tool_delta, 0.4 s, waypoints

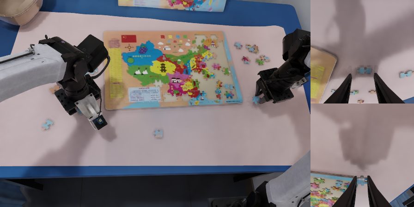R 421 657 339, -1 100 -1, 30 -1 -95, 25. L -130 674 289, 1 100 0, -79 1 -61, 50. Camera 700, 11 90 41, 99 -12 0

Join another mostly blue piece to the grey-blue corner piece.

R500500500500500500494 L502502514498501500501
